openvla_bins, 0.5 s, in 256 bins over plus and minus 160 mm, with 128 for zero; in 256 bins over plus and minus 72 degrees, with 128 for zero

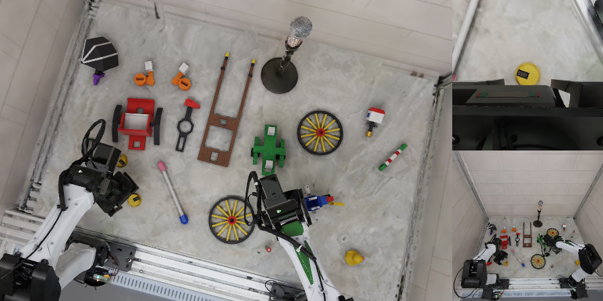R 214 157 1047, 49 -1 87, 27 95 -14, 50. L -285 137 1074, 20 30 93, -69 72 -9, 60. Camera 1139, 0 -13 -99

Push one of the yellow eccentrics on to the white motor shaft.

128 128 128 128 128 128 142 128 128 128 128 128 128 170
